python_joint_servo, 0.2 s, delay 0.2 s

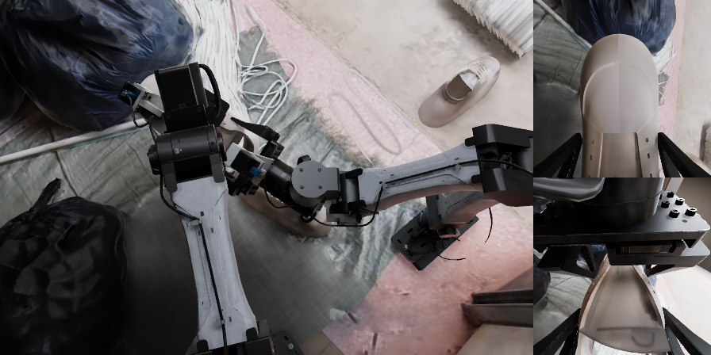R joints 52 90 45 44 36 -20, 351 42 266, 96 28 -1, 27 -90 34, 83. L joints -26 103 112 -64 -5 -46, 413 69 284, 56 -17 -81, 26 -89 37, 82. Camera 88 157 933, 24 -19 -95, -62 -78 0
right.servo_j([0.914, 1.564, 0.786, 0.770, 0.626, -0.351])
right.gripper.move(0.083)
left.servo_j([-0.448, 1.789, 1.952, -1.115, -0.084, -0.804])
left.gripper.move(0.082)

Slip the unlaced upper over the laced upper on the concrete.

right.servo_j([0.915, 1.564, 0.785, 0.764, 0.626, -0.351])
right.gripper.move(0.077)
left.servo_j([-0.445, 1.788, 1.961, -1.125, -0.079, -0.794])
left.gripper.move(0.095)
